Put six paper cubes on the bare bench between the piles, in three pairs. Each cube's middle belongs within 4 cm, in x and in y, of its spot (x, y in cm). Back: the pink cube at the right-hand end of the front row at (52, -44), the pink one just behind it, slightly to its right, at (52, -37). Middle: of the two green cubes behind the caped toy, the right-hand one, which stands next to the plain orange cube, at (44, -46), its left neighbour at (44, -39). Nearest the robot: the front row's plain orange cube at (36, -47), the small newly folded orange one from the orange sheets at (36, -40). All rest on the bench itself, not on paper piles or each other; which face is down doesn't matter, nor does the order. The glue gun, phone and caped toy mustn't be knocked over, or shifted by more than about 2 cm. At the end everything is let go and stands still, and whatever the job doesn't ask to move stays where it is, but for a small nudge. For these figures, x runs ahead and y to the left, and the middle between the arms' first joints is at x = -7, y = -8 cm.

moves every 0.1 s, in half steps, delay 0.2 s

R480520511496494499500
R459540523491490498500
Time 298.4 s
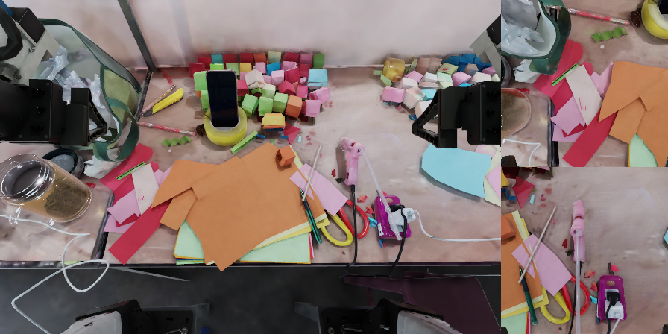C561 R571570303499589546600501500092 L435571304501590544600500499092

R429570542484482497490
R413592554478480494490
R403606559474478493488
R401610559474480490492
R399608561475480492489
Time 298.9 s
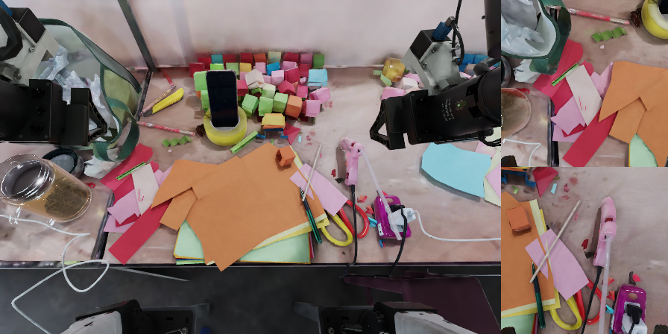C561 R560579309495592540599500512083 L435571304501590544600500499092

R399606561475478492493
R405600558478480492491
R406584562484480494494
R427550556493484496494
R445530548498488499500
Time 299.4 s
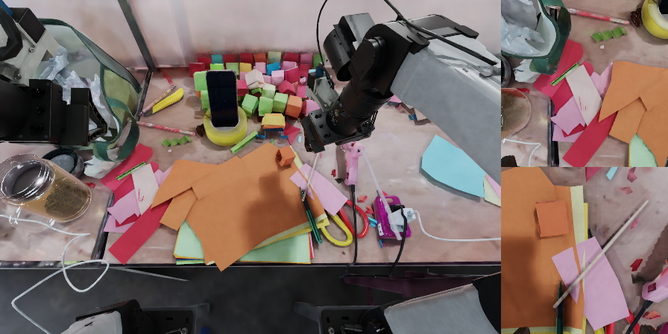C561 R538605320494599516595500532066 L435571304501590544600500499092

R468506533503494500500
R479494524506496502500
R486488519507498501500
R488488516507498501500
R488488516507498501500
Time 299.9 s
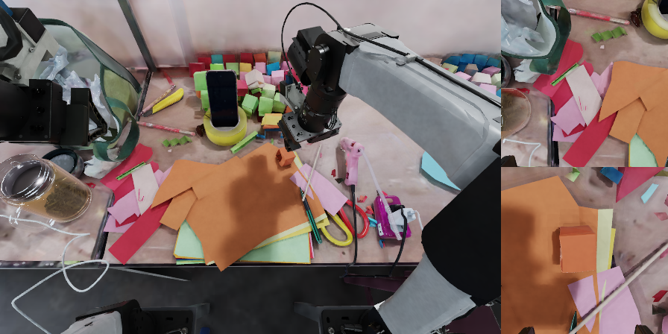C561 R529615326496600509592500539061 L435571304501590544600500499092

R491488516506498502500
R493492515
R495498509
R497502503
hold
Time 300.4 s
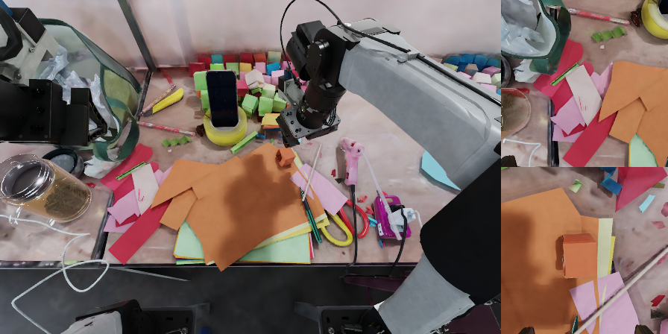C561 R528613327495599511592500539061 L435571304501590544600500499092

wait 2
R496526505
R492550506500496500500
R493580499496494499500
R498602487488492495500
R500594484488494495500
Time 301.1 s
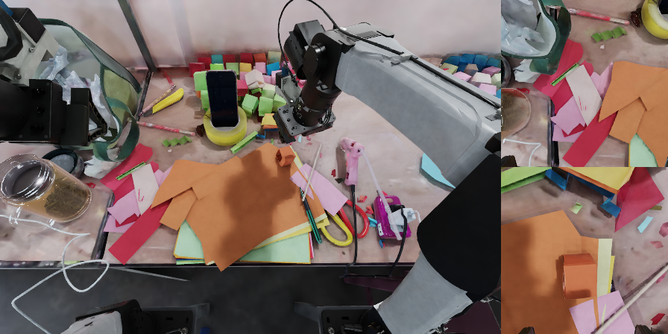C561 R526614331493598517592500540061 L435571304501590544600500499092

R502578483490496496500
R504562483491498498500
R504556483491498498500
R504556483491500498500
R506556481491500498500
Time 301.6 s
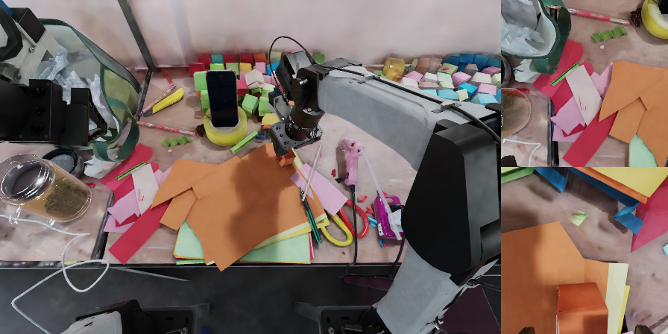C561 R524629333493599515591500543061 L435571304501590544600500499092

R507542480491500498500
R507530477490500496500
R507520480493500496500
R506518481494500498500
R506516481494500498500
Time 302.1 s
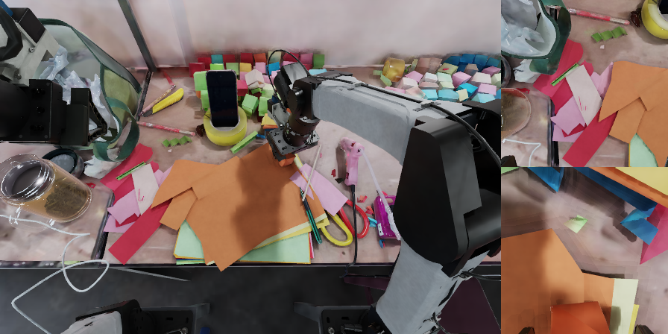C561 R524636333494599515590500543061 L435571304501590544600500499092

R509516481493500496500
R506512484494500498500
R505508488
R505506491
R501502496
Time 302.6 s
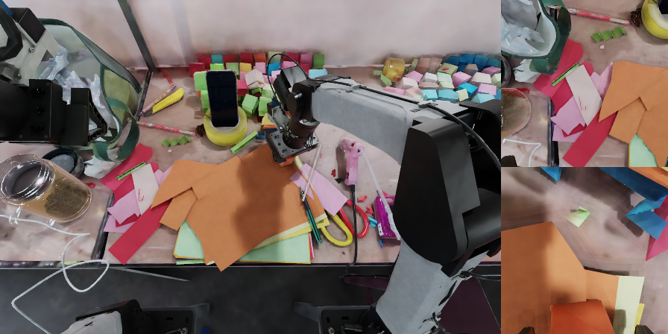C561 R524637332494599513590500543061 L435571303501590544600500499092

hold
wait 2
R501500498500500500495
R500500500500500500495
R500500500500500500494
R502498501500500500494
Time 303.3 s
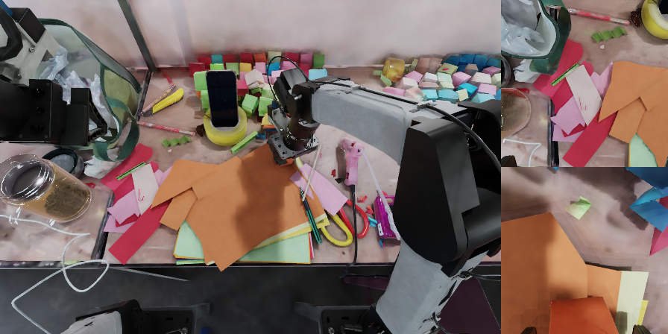C561 R525638331495599512590500543058 L435571303501590544600500499092

R502498501500500500494
R500498503500500500494
R500498503502500501494
R500498503502500501494
R500498503502500501494
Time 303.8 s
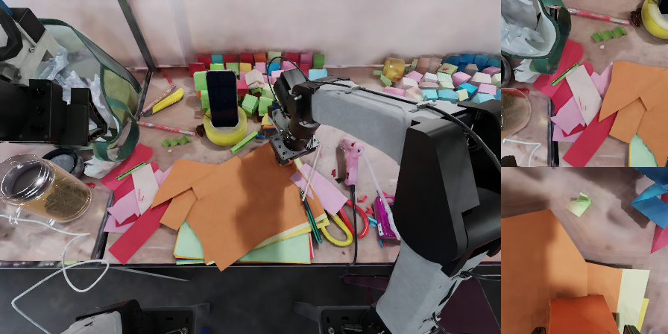C561 R525638330495599511590500543046 L435571303501590544600500499092

R500498503502500501494
R500498503502500501494
R500498503502500501494
R500498503500500500494
R499498502500500500494
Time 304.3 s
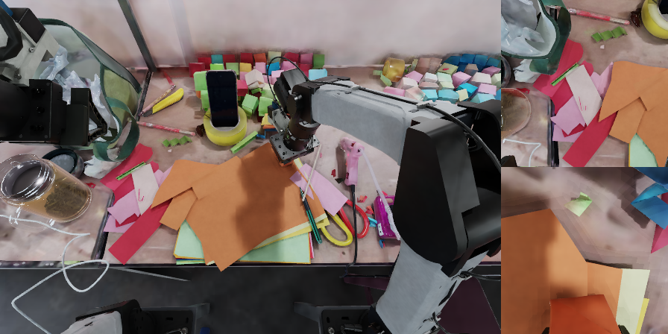C561 R525638330495599511590500543035 L435571303501590544600500499092

R499498502502500501494
R500498503502500501494
R499498502500500500494
R500498500500500500495
R500498500500500500495
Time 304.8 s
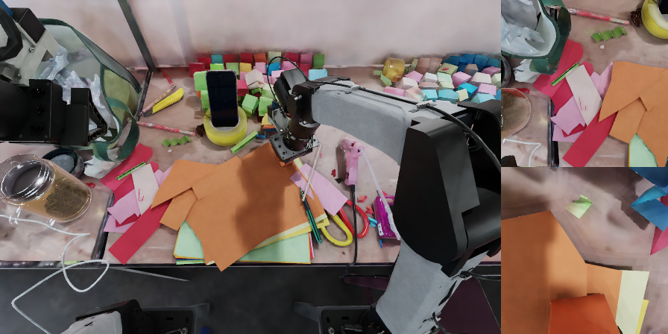C561 R525638331495599512590500543029 L435571303501590544600500499092

R500470500500500500507
R500444500
R507404514
R512370532510502504500
R552378553514516505500
R596398570517530504500
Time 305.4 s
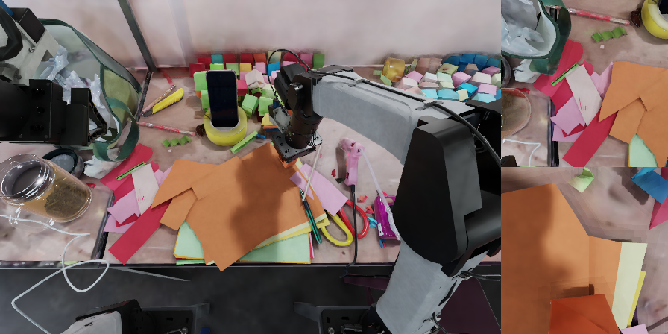C561 R526632328497600505590500544029 L435571303501590544600500499092

R630426576513538503500
R637444574509538502500
R638466567504536501500
R640488556500536500500
R645504528500538500500
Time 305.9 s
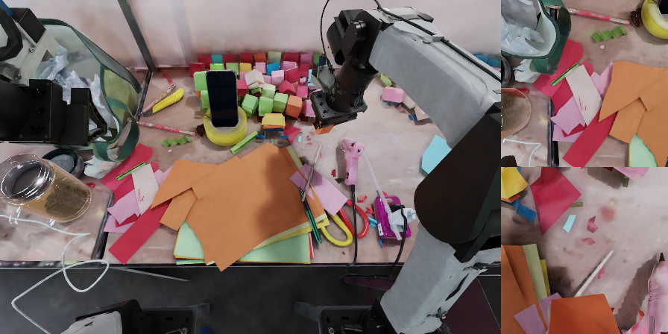C561 R545615340497599512597500526029 L435571303501590544600500499092

R648508510503540500500
R631524492503536500500
R612546481500532500500
R566572476496520502500
R534580482499510502500
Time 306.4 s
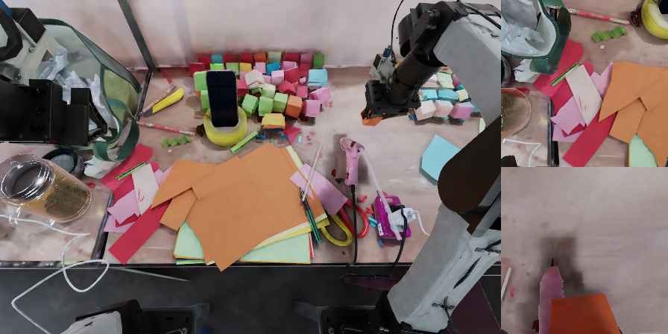C561 R578617346501599514600499496029 L435571303501590544600500499092

R511582488
R502580489
R501562490
R501550490
R502544491
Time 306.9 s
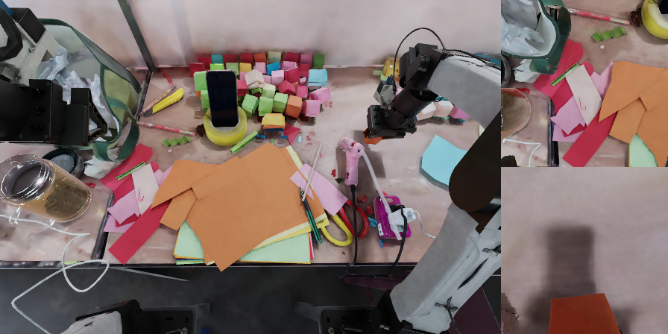C561 R584634344502599514600499490029 L435571303501590544600500499092

R502544491
R502536491
R501526490494502500500
R502518491
R502514494
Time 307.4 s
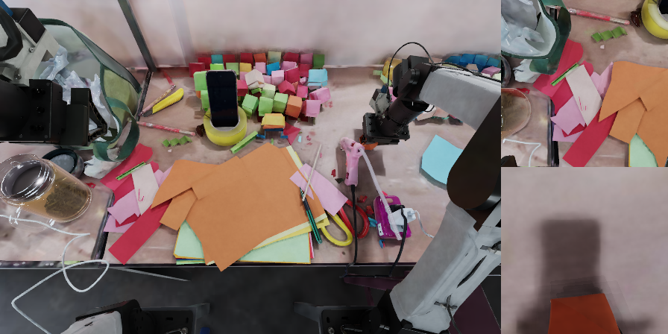C561 R584640343502599514600499490029 L435571303501590544600500499092

R502514494
R502514494
R502512494
R501510496
R501504498
R501504498
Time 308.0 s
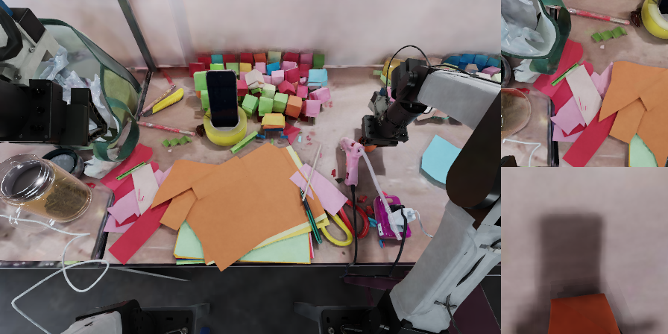C561 R584641343502599513600500490029 L435571303501590544600500499092

R501504498
R501504498
hold
hold
R501504498
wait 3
R501502498499500502524
R501502498499500502524
R500498500500500500512
R497488503
R496486505
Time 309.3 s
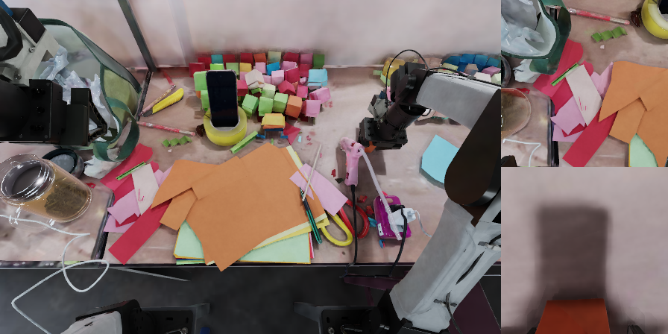C561 R585643342501599511599500489052 L435571303501590544600500499092

R496486505
R496456502
R497424500
R500384503507500498500
R503346521515500498500
R487348539525482498500
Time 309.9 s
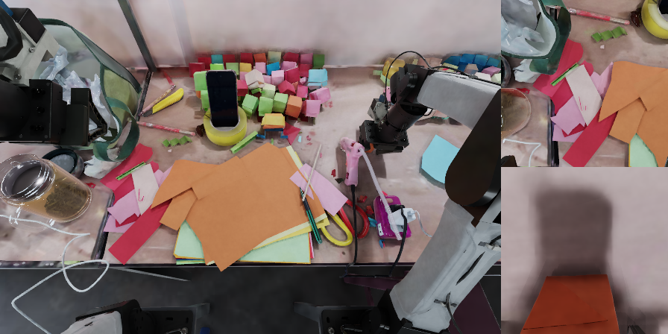C561 R584641338500600504599501489052 L435571303501590544600500499092

R472368550531468501500
R454412550531442504500
R435440550532422506500
R414456563535408509500
R400460572539402510500
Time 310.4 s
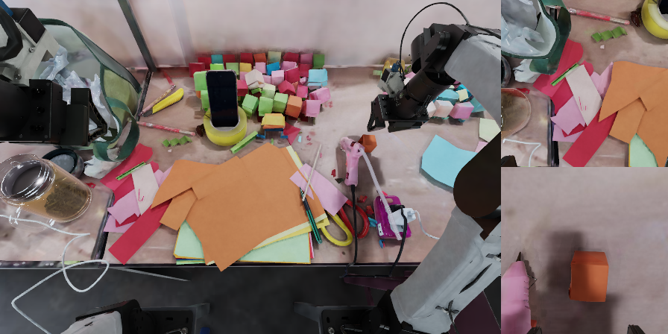C561 R583622342499599513600501498052 L435571303501590544600500499092

R392466578539400510500
R388478580536402510500
R392494575533402510500
R394504570531400511500
R396502568532398512505
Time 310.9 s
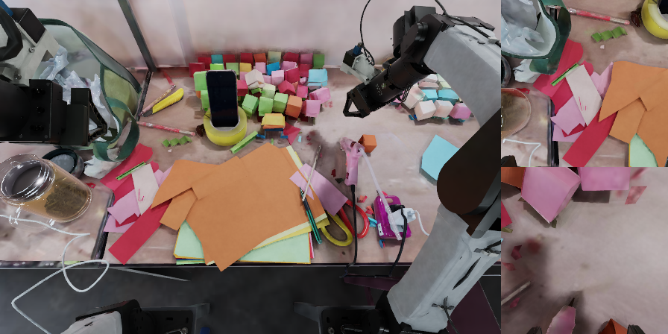C561 R565618356480594528582500557052 L435571303501590544600500499092

R394496567535398512505
R405494555532410512500
R415494546529422512500
R442492529523446510500
R463492518518466507500
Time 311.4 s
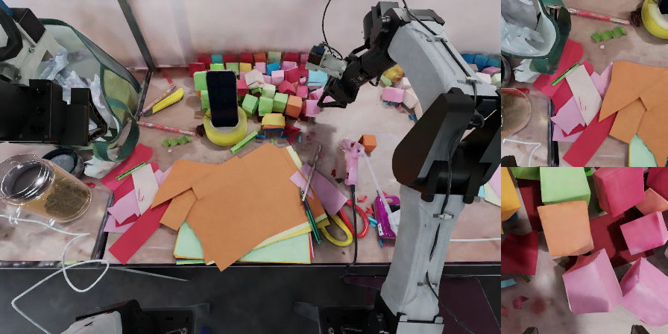C561 R549621369460588525539492592056 L435571303501590544600500499092

R475490505510480506500
R480488504509488505500
R482492503506492505500
R482494503503492505500
R483496498502494504500
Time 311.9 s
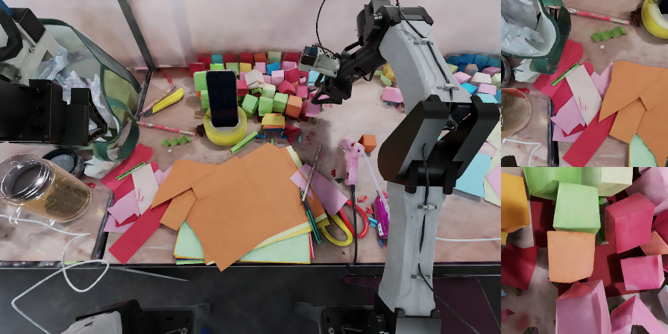C561 R545620371454585524525486596056 L435571303501590544600500499092

R486496501
R493500502
hold
hold
hold
